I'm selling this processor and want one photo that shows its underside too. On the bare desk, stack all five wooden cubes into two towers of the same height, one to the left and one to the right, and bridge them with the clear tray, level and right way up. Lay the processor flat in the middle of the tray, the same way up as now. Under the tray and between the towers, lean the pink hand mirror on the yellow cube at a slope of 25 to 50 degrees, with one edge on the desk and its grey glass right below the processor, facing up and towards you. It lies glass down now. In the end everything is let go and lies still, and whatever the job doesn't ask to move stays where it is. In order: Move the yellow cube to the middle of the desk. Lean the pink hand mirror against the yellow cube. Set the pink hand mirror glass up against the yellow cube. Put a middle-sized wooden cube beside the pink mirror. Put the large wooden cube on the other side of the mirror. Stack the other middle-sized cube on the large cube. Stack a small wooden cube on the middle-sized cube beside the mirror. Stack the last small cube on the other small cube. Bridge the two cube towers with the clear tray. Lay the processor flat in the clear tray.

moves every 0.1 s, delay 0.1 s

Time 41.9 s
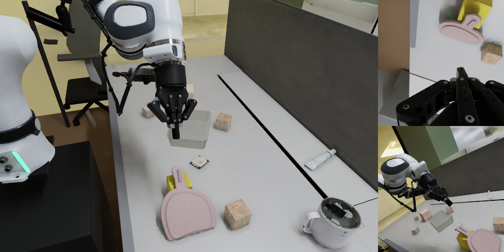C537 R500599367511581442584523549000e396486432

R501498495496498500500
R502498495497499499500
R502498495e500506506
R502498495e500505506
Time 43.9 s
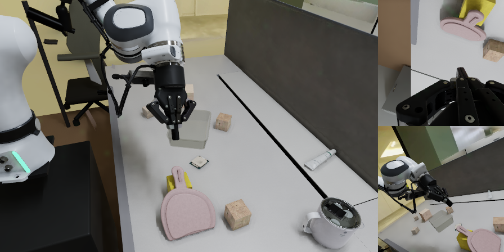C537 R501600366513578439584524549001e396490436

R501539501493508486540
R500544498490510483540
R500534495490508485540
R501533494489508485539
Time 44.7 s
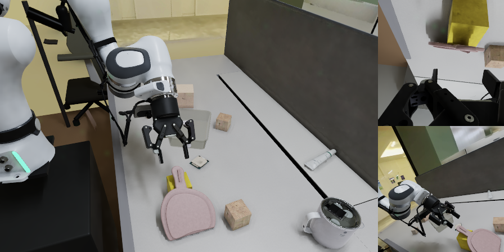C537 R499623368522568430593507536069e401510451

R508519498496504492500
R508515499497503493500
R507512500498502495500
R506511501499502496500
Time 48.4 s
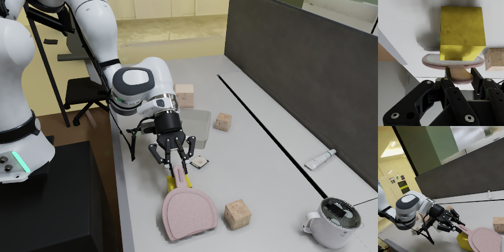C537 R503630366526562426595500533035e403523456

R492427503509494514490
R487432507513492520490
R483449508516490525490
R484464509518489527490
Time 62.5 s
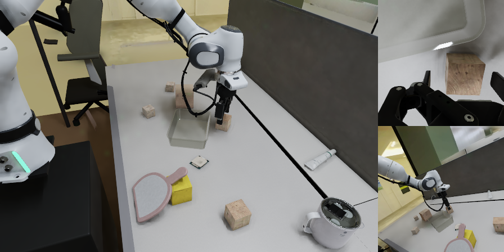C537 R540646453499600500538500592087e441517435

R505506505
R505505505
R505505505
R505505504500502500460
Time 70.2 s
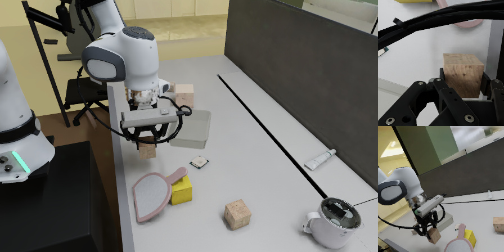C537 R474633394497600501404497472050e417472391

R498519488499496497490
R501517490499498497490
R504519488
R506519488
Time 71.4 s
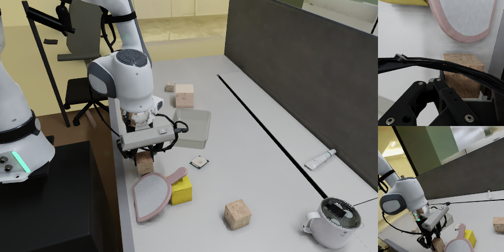C537 R473644389498600502406499465050e430478394

R504508492498501498490
R503505494498501498490
R503503495498501498490
R502502496497501498490
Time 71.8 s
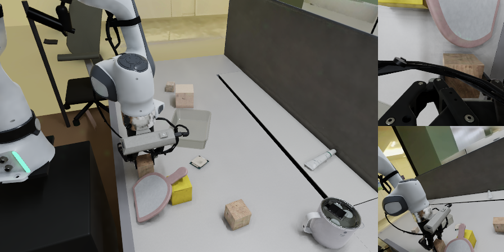C537 R473646388498600503406499465050e433480394

R502501496497502498490
R502501496497502498490e503501498
R501501497e502501498
R499501498
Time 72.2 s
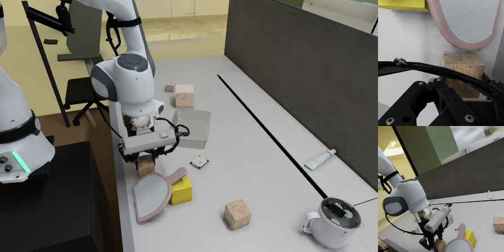C537 R474646387499600501406500465050e434480394

R498500498
R498499498
R499499499
R498499499
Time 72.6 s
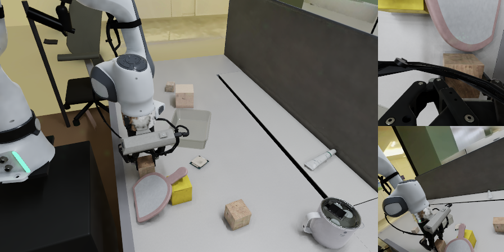C537 R474646387500600500406500467050e434481394

R498499500
hold
hold
hold
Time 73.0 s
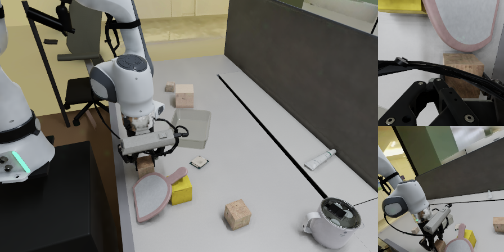C537 R474647387499600500406499467050e435481393

R501498500
R501498500
R501498500
hold
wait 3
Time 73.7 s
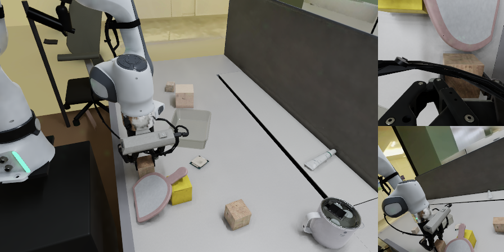C537 R474646387500600500406500467050e434480393

hold
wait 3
R499504500
R499508499
R500508499
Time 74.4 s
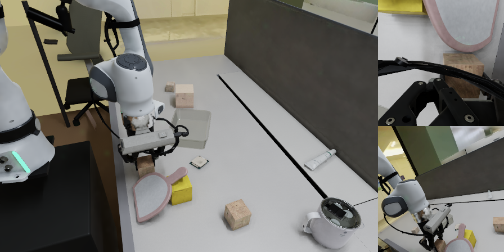C537 R474646387500600500406500467050e434480393

R500508499
R500507499
R501507500
R501507500
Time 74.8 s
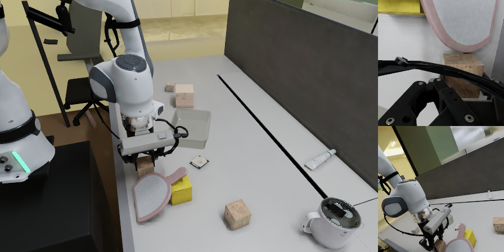C537 R474646386499600501405500468050e435480392

R501507500
R501507499500498500530
R502505499500499500530
R504504500500500500530
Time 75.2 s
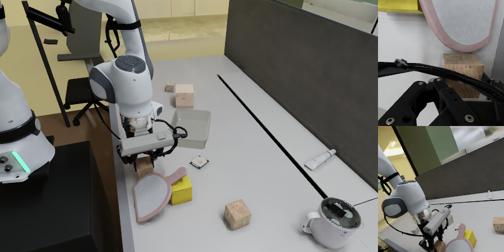C537 R473647386499600500406499467054e435481392

R504502500500500500522
R502501501500500500513
hold
hold
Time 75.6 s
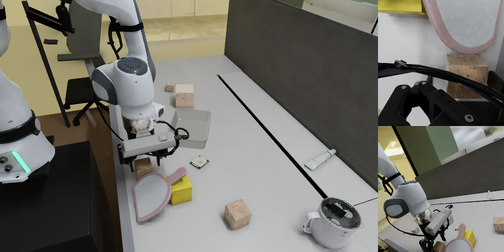C537 R474648386499600500406500466080e437482392

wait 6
R500483501
R500466503
R502460518501501499500
R500458535503503498500
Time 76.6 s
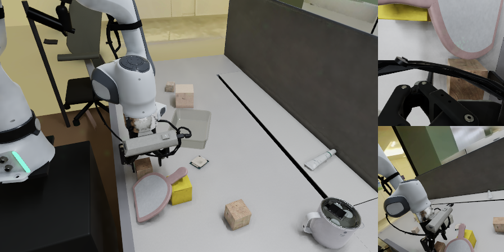C537 R476647385500600498406499466080e435481394

R498461546504504498500
R495471537503504500500
R496478537503504500508
R498482537502505500508
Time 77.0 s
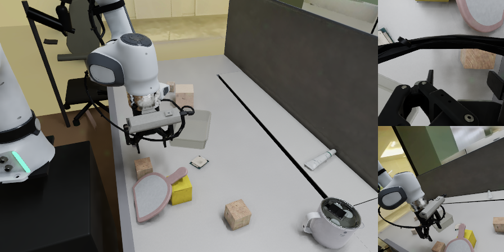C537 R479636396504600500406503467080e422474396

R501484541502505499506
R500487535502505500500
R503488537502505500500
R506489538501505500500
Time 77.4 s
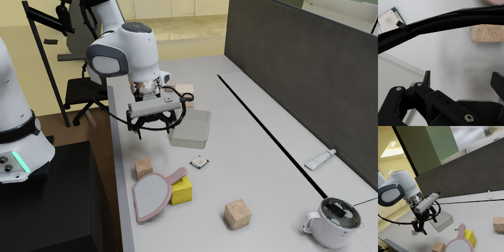C537 R480632406506600501405506470088e418473397

R509489542501505499500
R506491535501504500500
R507492536501504500500
R508494537500505500500
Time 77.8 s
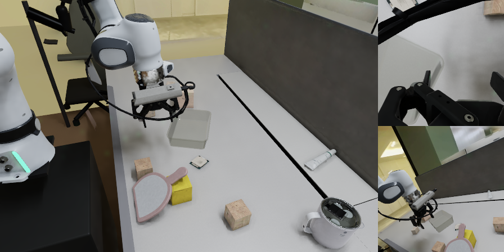C537 R482629420508600502404509473087e416473399

R510494541500505499500
R509497533499505500500
R509499534498505500500
R511500535498505499500
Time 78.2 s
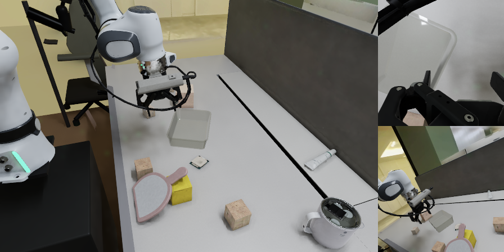C537 R484627432511599504403511477087e414473402

R513500539498505499500
R511501532498504499500
R511502533498504499500
R513503535498505499500
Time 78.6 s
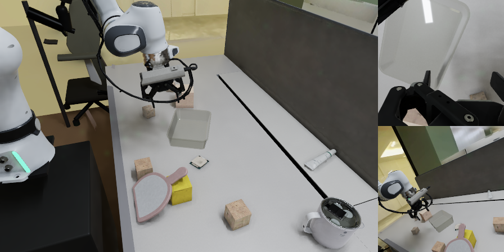C537 R486625444513599504403514480087e414475407

R514502539498505499500
R512503532498505499500
R513503533497505499500
R514504534497505499500
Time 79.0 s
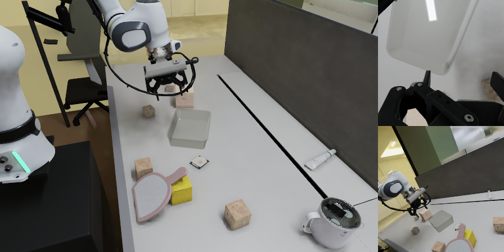C537 R489625456516599505403516484087e414477413

R515504539497505499500e505515524
R513504532497504499500e506513520
R514505533498505499500
R514506536498505499500
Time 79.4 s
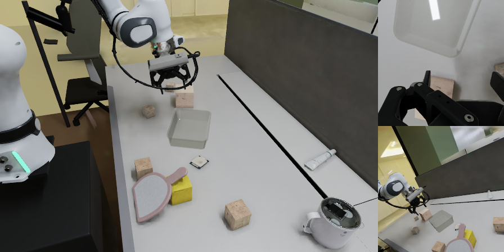C537 R492624468518598504403518487087e414481419

R514506541498505498500
R511507535498504499500
R512509536497505498500
R513510534497505498500
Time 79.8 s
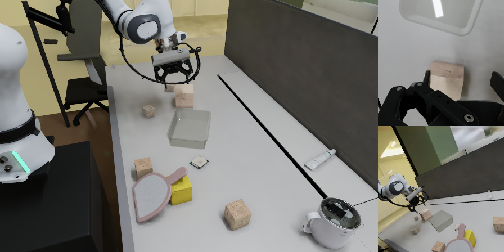C537 R494624479520598505403520490087e414484425

R514510533497505498500
R514509529497505498500
R513508521497504499500
R512511514497504499500
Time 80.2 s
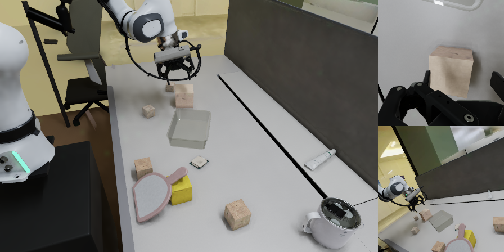C537 R496626490522597505403522493087e414489431

R510512509497503499500
R508513506497503499500
R506513505497503500500
R505512504498503500500
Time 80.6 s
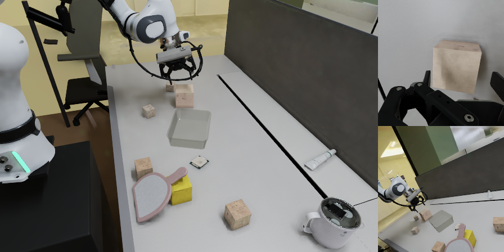C537 R498628494523597504403524494087e414493435

R505511504498503500500
R504511504498503500500
R504511505498503500500
R502509503499503501500
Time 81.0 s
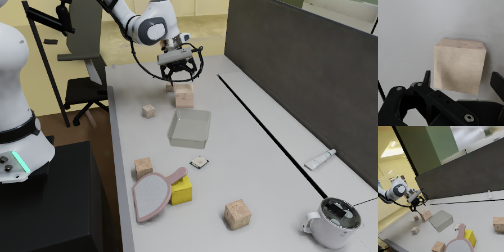C537 R499631496524597503403524494087e414495437

R502507501
R501505500
R501504499
R501503499
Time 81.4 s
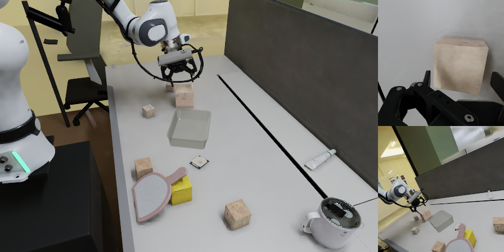C537 R499632497525597503403525494087e415497438

R501504498
R501503498
R501502498
R501501499
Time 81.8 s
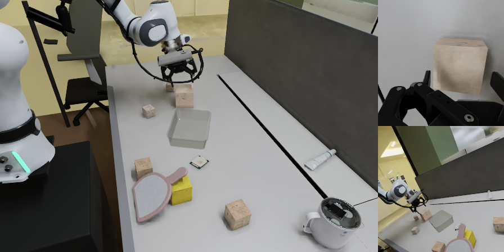C537 R499632497524597502403524496087e415497438

hold
hold
hold
hold
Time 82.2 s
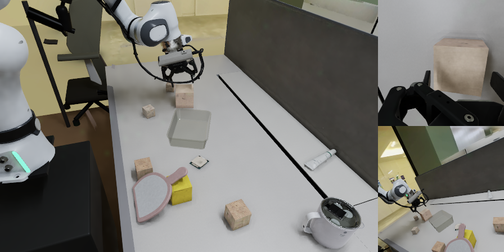C537 R499633497523597502403523497087e416497438

hold
R501505500
R501510501
R503511501
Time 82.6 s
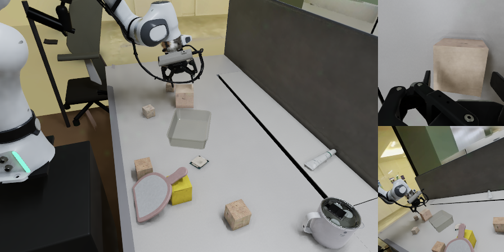C537 R499633497523597502403523496087e416497438

R506511502
R508508502500499500500
R509506502
R508507502500499503500
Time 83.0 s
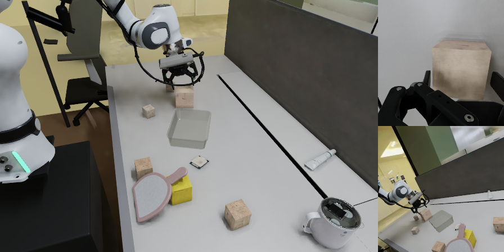C537 R500636497523597501403523497087e417499439

R507507502500499505500
R505510502500498510500
R503511502501498514500
R502512503501498516500
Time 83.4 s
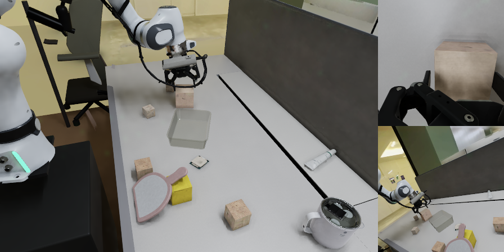C537 R501638496517599499401517497087e421501439

R501513504502498518500
R500510506502498513500
R501508507502498507500
R500506507502498503500
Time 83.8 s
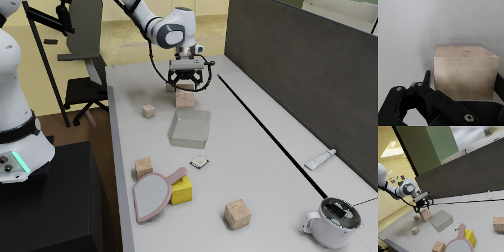C537 R502641495501600499400501497087e428504436

R498504507502498502500
R498503506502498501500
R498502505502498501500
R499501503502498501460
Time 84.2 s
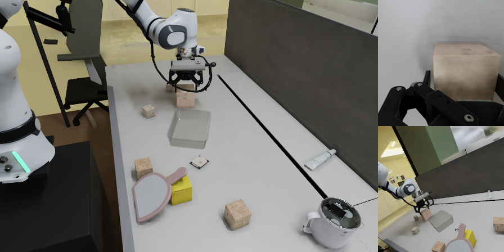C537 R502642497500600499400500497087e429505437

R499501502501499500460
R499500501500499500460
R500500500500500500460
R500500500500500500460
